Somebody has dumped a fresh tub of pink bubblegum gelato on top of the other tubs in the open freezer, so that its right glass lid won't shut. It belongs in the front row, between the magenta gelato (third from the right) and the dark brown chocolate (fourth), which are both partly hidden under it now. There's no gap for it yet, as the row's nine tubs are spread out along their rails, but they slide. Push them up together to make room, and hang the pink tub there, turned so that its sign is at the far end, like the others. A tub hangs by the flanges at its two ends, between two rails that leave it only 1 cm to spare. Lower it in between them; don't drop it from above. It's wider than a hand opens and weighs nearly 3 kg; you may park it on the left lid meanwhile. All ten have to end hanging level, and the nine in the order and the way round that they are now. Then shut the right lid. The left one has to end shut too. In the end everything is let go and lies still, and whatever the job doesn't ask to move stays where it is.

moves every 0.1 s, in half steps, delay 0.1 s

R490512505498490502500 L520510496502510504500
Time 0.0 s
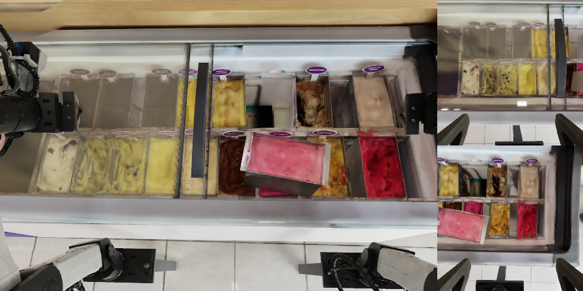C569 R590641317500590543600500500094 L416639321502589546600498498094

R477524512496482502500 L543520493501520508500
R456550522494464505489 L581536487505538516491
R435568533491450507489 L608538483512552525491
R422580542489438511486 L632548479517566534487
R414582549491432511492 L644554482521572538491
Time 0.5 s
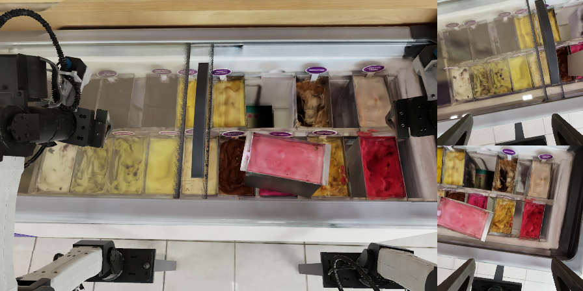C569 R583651320491593536598502519080 L435649316509591541595505469082

R412582551493428513488 L649560488523574540487
R410582549493426513492 L651562494525574538491
R408580547493424515488 L653562498527574538487
R406582544493424515491 L660566503525576538491
R407584538491426517488 L664570501525578538487
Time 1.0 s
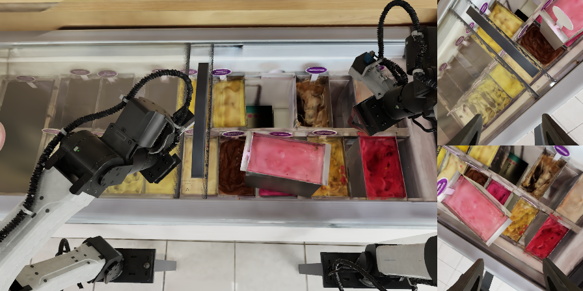C569 R568669329473595518580511559060 L470665309513591540556527422061

R409582535489426517492 L669572500525580536491
R413574527486432519491 L669570498523580534488
R415560527486438519495 L671568498521580532492
R422544520486448519494 L662554505522568522492
R427538510482454519500 L654542509521558514500
